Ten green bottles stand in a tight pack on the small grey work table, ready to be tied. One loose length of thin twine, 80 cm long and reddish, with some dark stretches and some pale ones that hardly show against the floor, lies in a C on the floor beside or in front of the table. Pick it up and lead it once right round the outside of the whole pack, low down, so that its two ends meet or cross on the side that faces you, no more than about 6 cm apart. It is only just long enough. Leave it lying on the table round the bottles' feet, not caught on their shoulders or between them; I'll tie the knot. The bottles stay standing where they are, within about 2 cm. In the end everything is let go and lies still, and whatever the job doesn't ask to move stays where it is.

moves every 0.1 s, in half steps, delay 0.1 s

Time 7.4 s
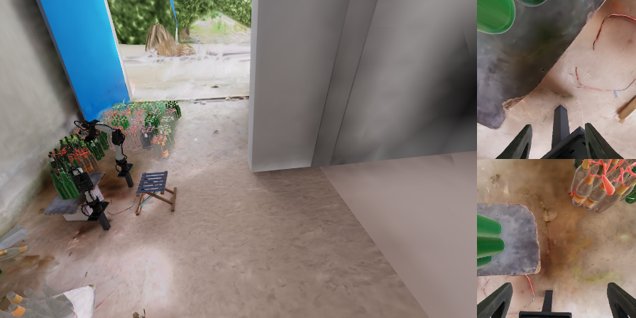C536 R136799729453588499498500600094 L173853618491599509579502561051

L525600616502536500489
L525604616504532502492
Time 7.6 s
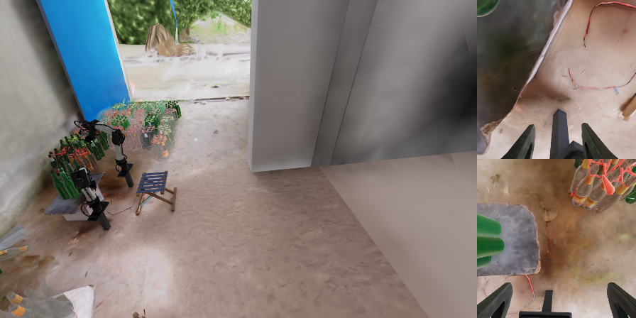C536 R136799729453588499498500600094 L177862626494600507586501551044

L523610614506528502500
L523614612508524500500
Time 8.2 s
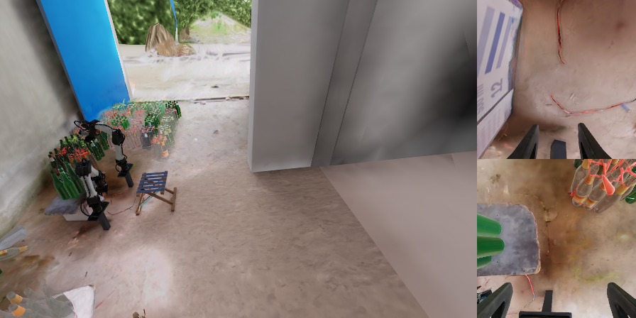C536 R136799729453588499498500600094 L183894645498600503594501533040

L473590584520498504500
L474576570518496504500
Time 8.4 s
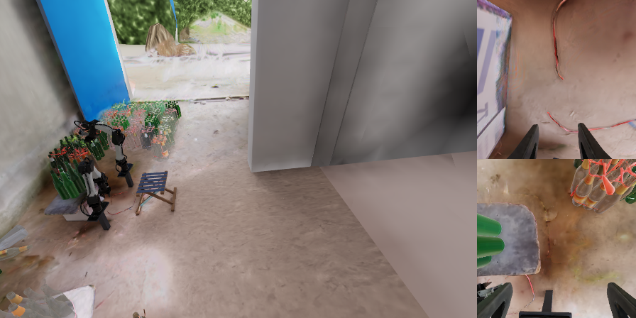C536 R136799729453588499498500600094 L182903650497600505594501533040

L478550550516496502500
L482534538512496502500
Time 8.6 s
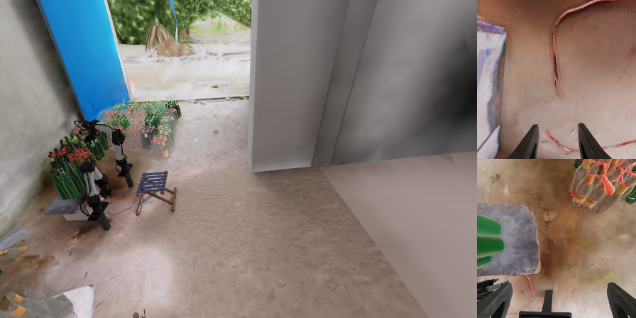C536 R136799729453588499498500600094 L181909653496600509594501533040

L486516524508496500500
L490508518
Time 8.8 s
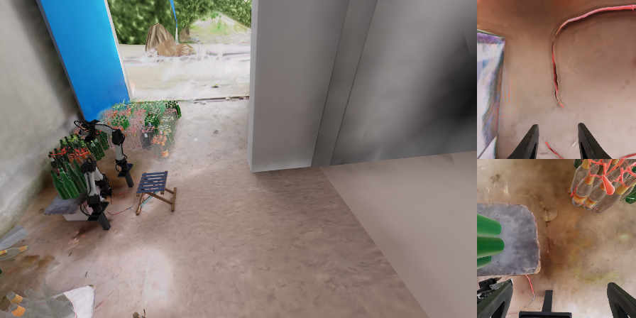C536 R136799729453588499498500600094 L180910655495599511594501533040

L494504510
L496506506
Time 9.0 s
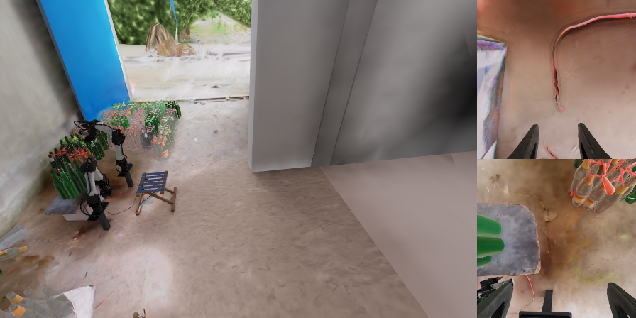C536 R136799729453588499498500600094 L179910656494599513594501533040

L498506502
L498506502
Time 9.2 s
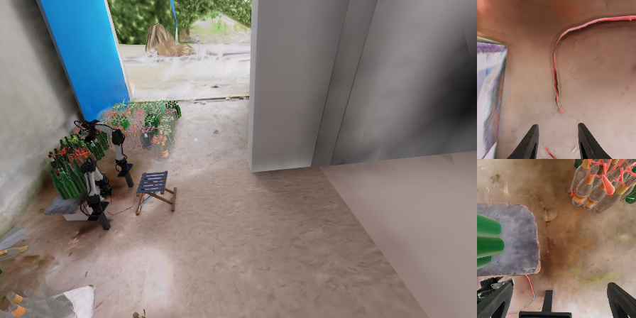C536 R136799729453588499498500600094 L179910656494599513594501533040

L498506500
L500504498
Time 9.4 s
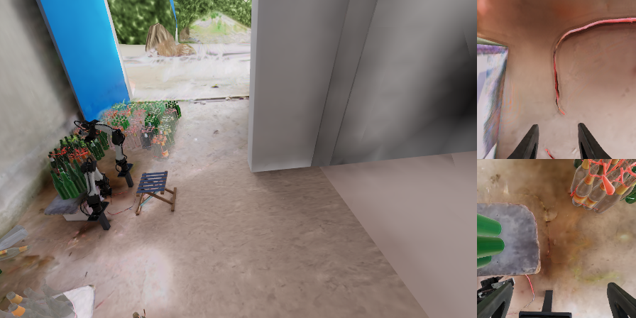C536 R136799729453588499498500600094 L179910657494599513594501534040

L502502498
L504502498
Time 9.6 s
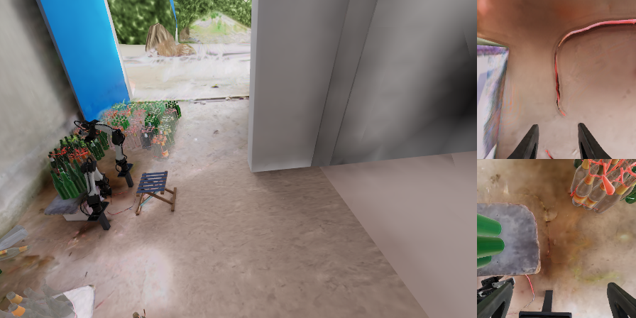C536 R136799729453588499498500600094 L178910657495599513594501535040

L504502496
L504502496
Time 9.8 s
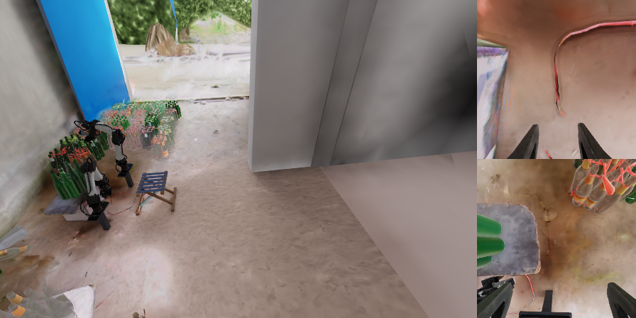C536 R136799729453588499498500600094 L179910657495599513594500535040

L502500496
L502500496
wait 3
L502526490492500498494
L504548482488500496494
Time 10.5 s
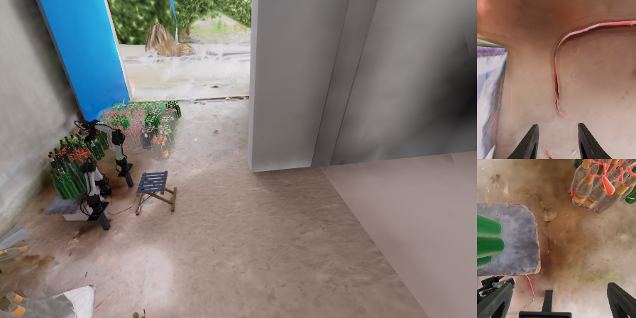C536 R136799729453588499498500600094 L179911657495599513594500535038

L504548482488500496500
L502546486490500496495
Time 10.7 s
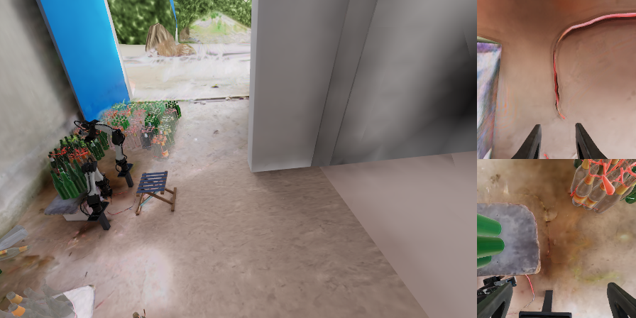C536 R136799729453588499498500600094 L180917654497600507594500535035

L498536502494500498495
L494528508
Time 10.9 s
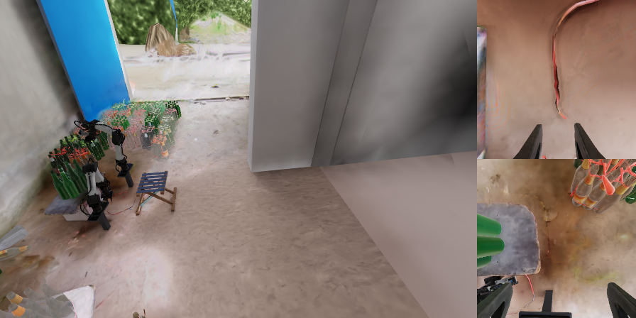C536 R136799729453588499498500600094 L180920654498600505594500535031

L496526504496500500500
L498524500
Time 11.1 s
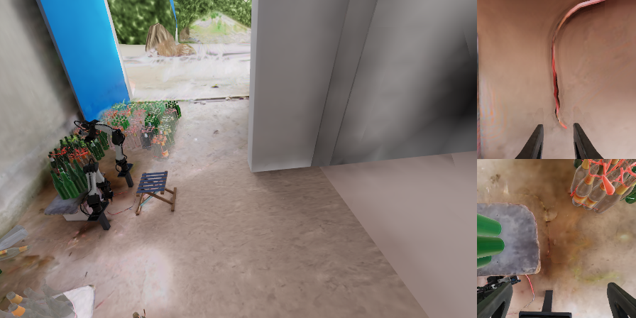C536 R136799729453588499498500600094 L180922654498600504594500535031

L496520502496500500500
L498518500
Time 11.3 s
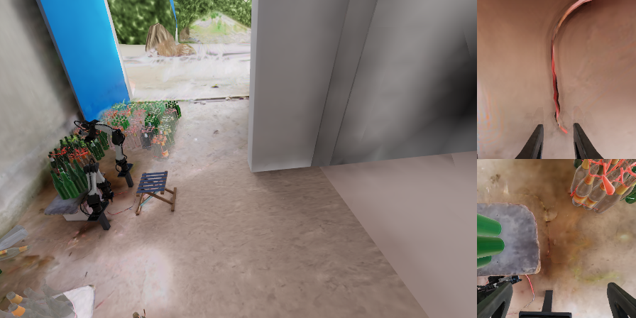C536 R136799729453588499498500600094 L180924654499600503594500535031

L496516502
L498514500
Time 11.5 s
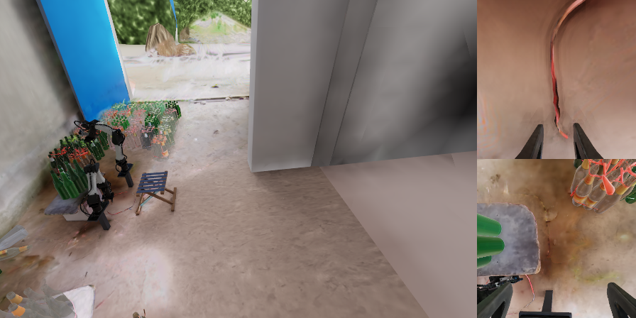C536 R136799729453588499498500600094 L180925654499600502594500535031

L498516498498500500500
L496516500
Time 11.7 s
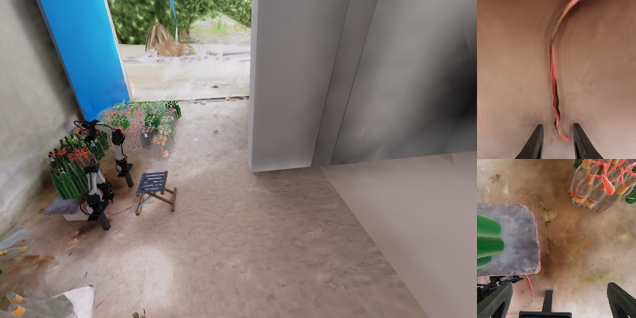C536 R136799729453588499498500600094 L180926654499600501594500535031

L496514504498500500500
L496512504
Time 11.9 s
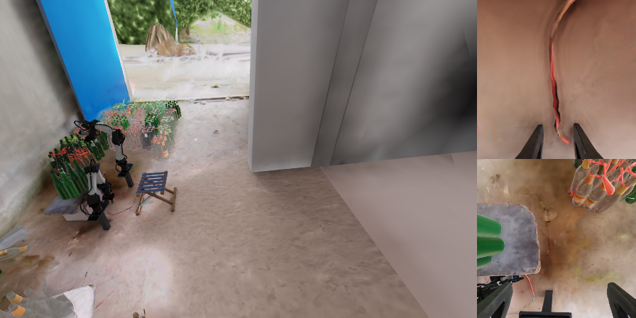C536 R136799729453588499498500600094 L180927654499600501594500535030

L496510502
L498510500
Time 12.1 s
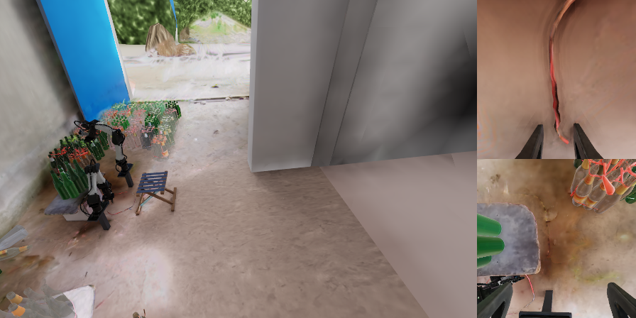C536 R136799729453588499498500600094 L180927654500600500594500535030

L498510500
L496510500
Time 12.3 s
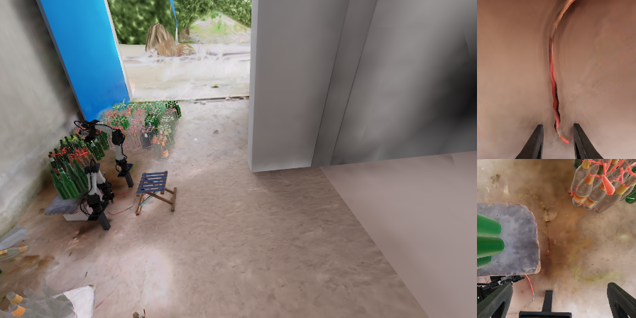C536 R136799729453588499498500600094 L180927654500600500594500535030

L498510500
L498510500
L496510500
L496510500
L498510500
L498510500
L498510500
L496510500
L496508500
L498504500
L498504500502500502470
L498504500502500502470
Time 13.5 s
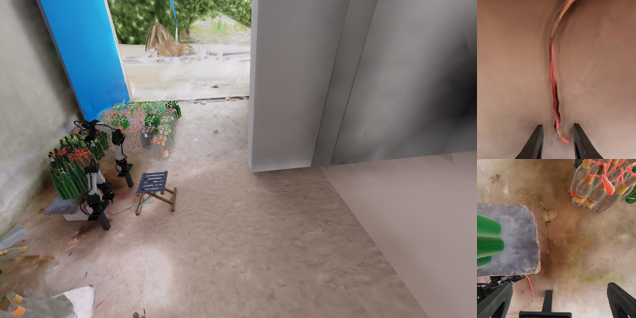C536 R136799729453588499498500600094 L180927654501600500594499535012

L496504498500500502489
L494504496
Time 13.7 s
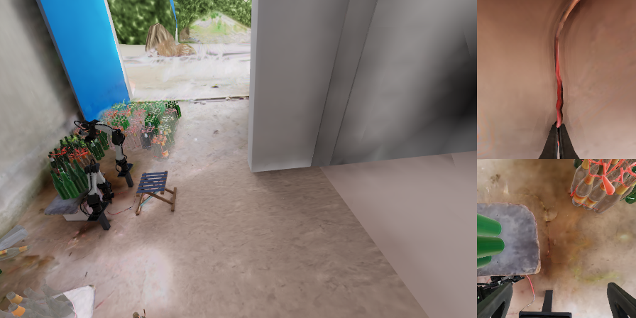C536 R136799729453588499498500600094 L180927655501600501594499535002

L494504496
L494504498
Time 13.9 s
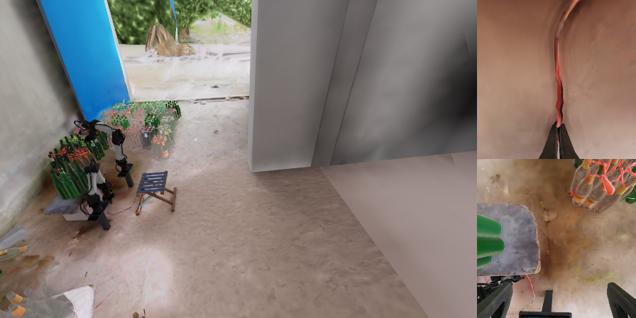C536 R136799729453588499498500600094 L180927655501600501594499535002

L494504498
L494504498
L494504498
L494504498
L494504498
L494504498
L494504498
L494504498
L494504498
L494504498
L494504498
L494504498
L494504498
L498488498500506502499
L502472500498510502499
L510430500498520498499
L518386498498532496499
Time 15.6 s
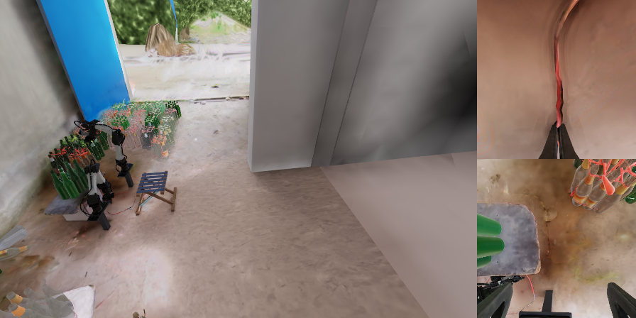C536 R136799729453588499498500600094 L180926654501600500594499533002

L516340494500540494499
L514318486502542494499
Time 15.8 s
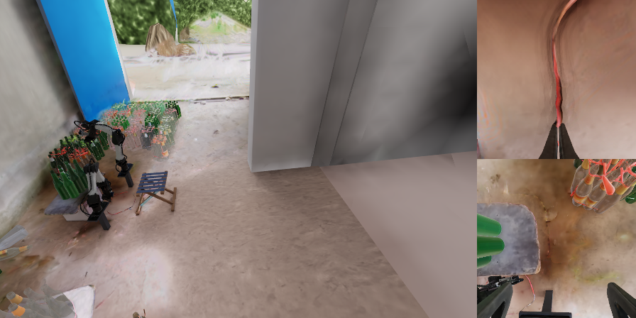C536 R136799729453588499498500600094 L180916655502600501596498527002

L510322454498542492499
L509336420490540490499
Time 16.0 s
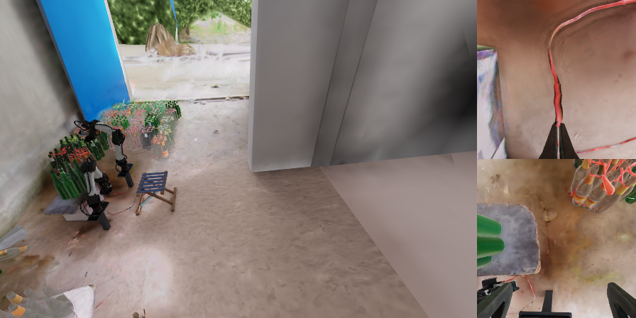C536 R136799729453588499498500600094 L180900657502600505598497517002

L503350390486534488499
L497356378486532488499
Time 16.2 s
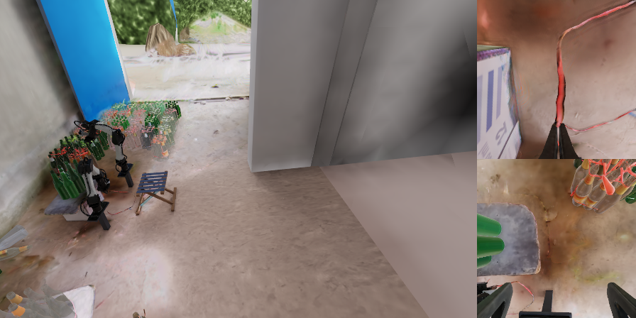C536 R136799729453588499498500600094 L179888652503600505599496510002

L499362370488530488499
L501364368492530490499
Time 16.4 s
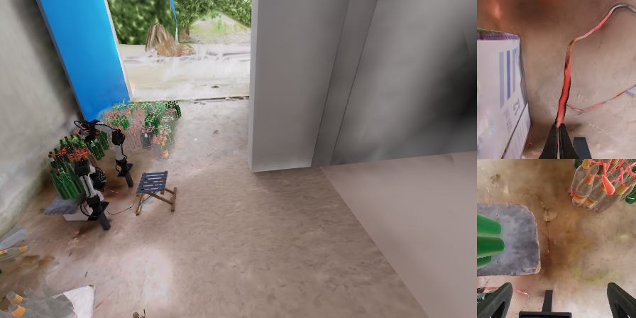C536 R136799729453588499498500600094 L176877645504600504600495506002

L505368364494528492499
L507372362496526494499
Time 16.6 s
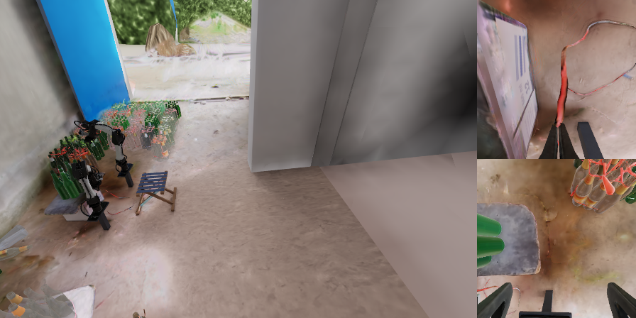C536 R136799729453588499498500600094 L173866637504600505600496502002

L509376362500526498499
L507376366502524502499
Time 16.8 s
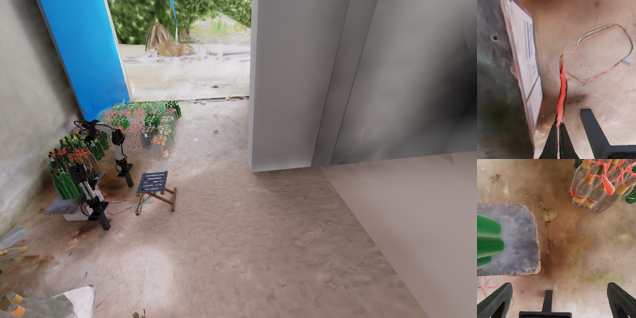C536 R136799729453588499498500600094 L172857627503600506600497500002

L505374372504522512499
L503370378506520520499
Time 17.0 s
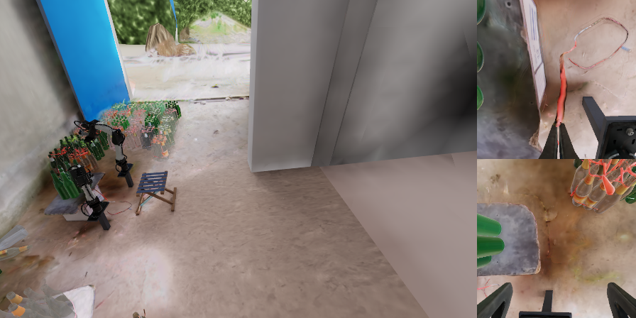C536 R136799729453588499498500600094 L170847618500600509600500499002

L507374376502518528499
L507378370496514534499
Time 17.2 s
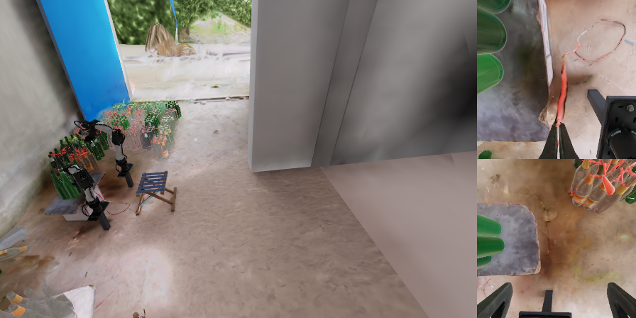C536 R136799729453588499498500600094 L168836609492599513600508499002

L509384368486510540499
L507388366476506542499
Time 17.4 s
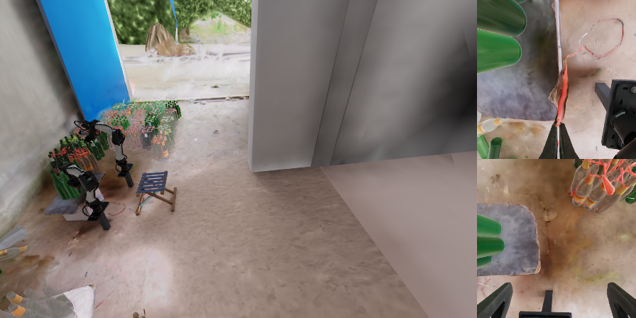C536 R136799729453588499498500600094 L166827599481597513598519502002

L507390368466502542499
L505390368458498542499
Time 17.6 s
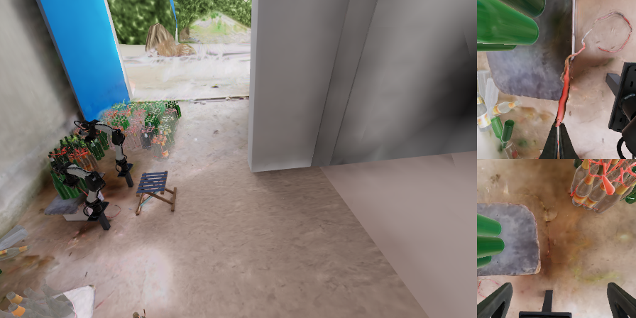C536 R136799729453588499498500600094 L165817589470595507595530504002

L503390370448494538499
L501388370444490534499
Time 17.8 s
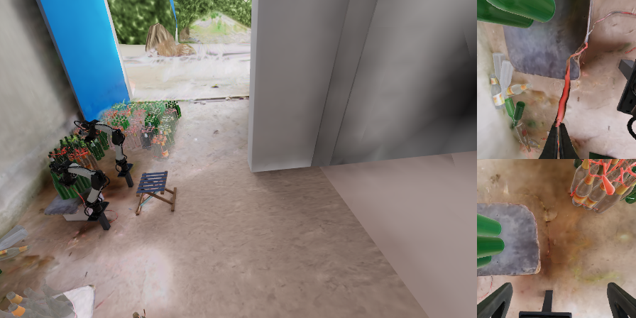C536 R136799729453588499498500600094 L164809579460592496591540506002

L493386372440488526499
L487386370438484520499
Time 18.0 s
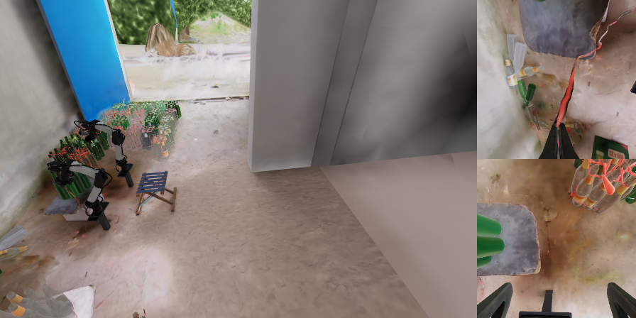C536 R136799729453588499498500600094 L163799569452586483587549507002

L473392372440484514499
L463394370440482510499
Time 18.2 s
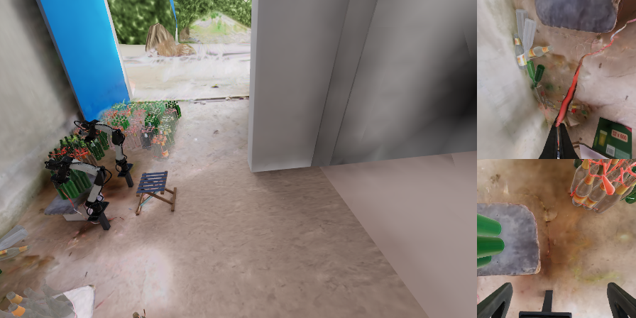C536 R136799729453588499498500600094 L161792560452582469585552506002

L447388372442482514499
L435380376442486518499
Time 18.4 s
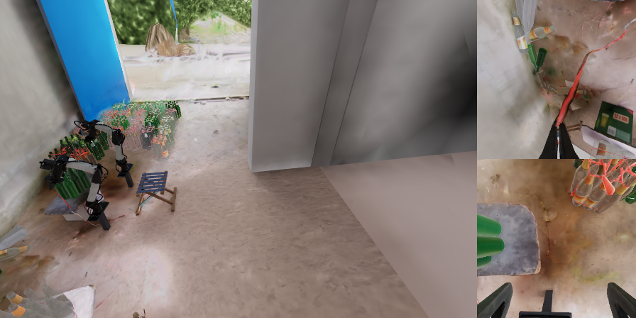C536 R136799729453588499498500600094 L157786550454578458585552505002

L413384391446490520499
L395390405448496520499
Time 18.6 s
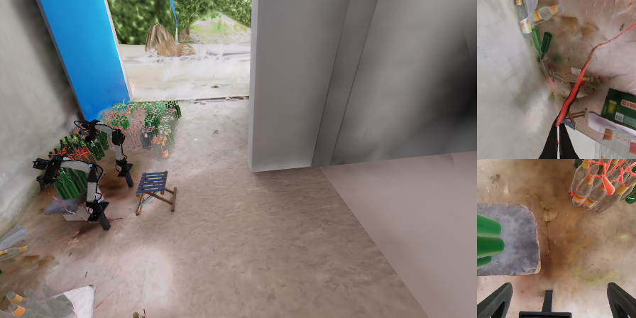C536 R136799729453588499498500600094 L149781541455574449585553502002

L378412457458506520499
L368432499466514520499
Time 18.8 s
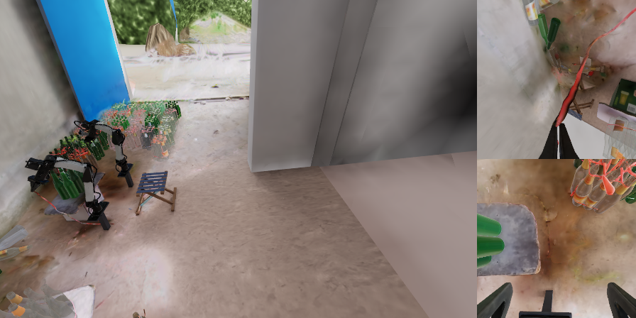C536 R136799729453588499498500600094 L139776536454568443584554497002

L386464559478524514499
L411482591488524510499
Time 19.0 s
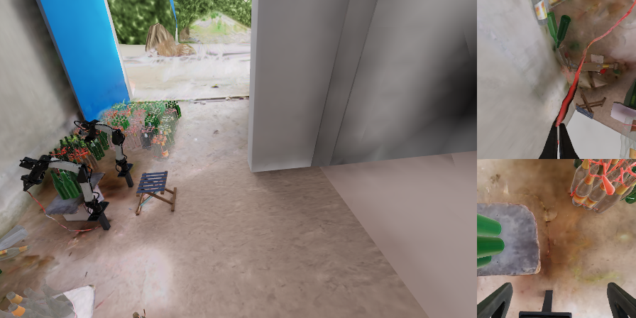C536 R136799729453588499498500600094 L127777540449567446584553487002

L451500614494522506499
L477512624498518504499
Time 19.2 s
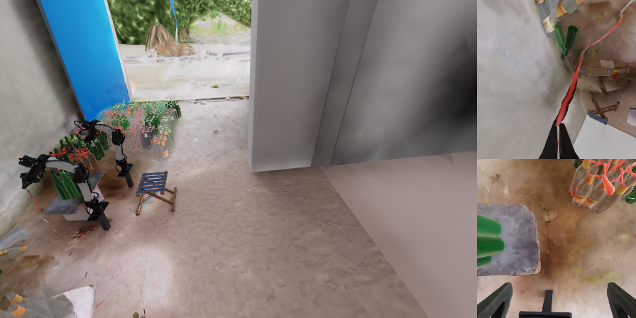C536 R136799729453588499498500600094 L121778551444567451582552477002

L507528624498516498499
L529546622498514490499
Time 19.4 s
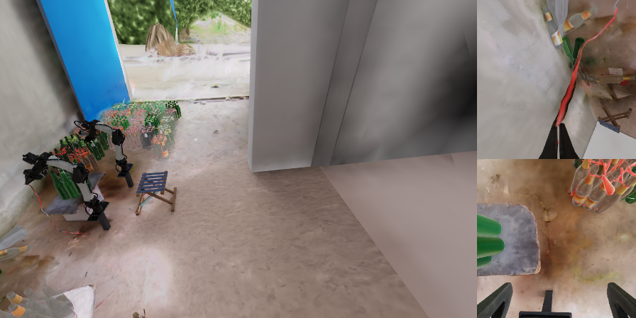C536 R136799729453588499498500600094 L118781564441568457581551470002

L553550614496512488499
L569544608494510490499
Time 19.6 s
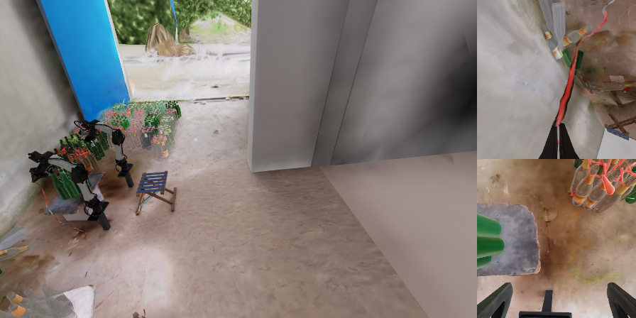C536 R136799729453588499498500600094 L120788577443573462581545464002

L585542601492510492499
L593538593490512496499
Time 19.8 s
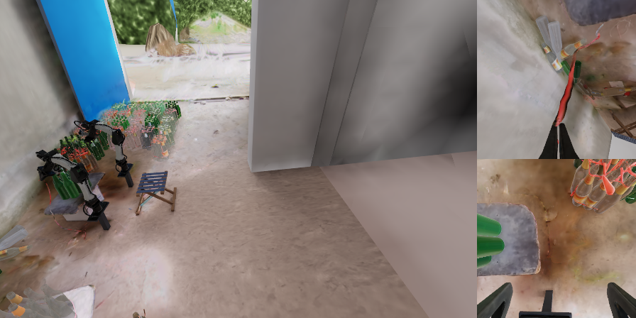C536 R136799729453588499498500600094 L125794589444576465581540457002

L595532575488510500499
L592526557486510502499
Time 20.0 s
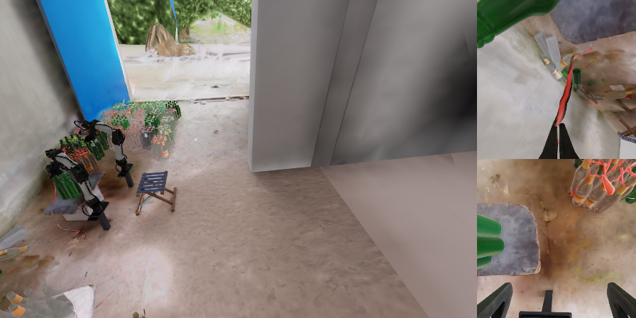C536 R136799729453588499498500600094 L132799599445577468579535450002

L570512526488504508499
L552502502490500510499
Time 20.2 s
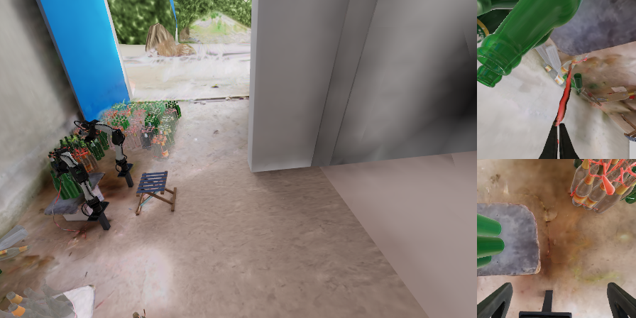C536 R136799729453588499498500600094 L138802607445578469577533445002

L530488480494494512499
L518478472494492512499
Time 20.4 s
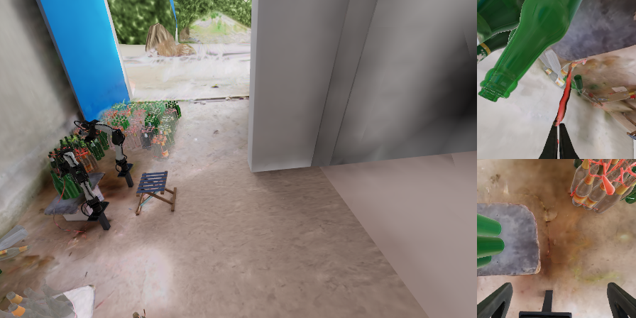C536 R136799729453588499498500600094 L140804608445577468577532445002

L514476470496494512499
L512476474494496512499
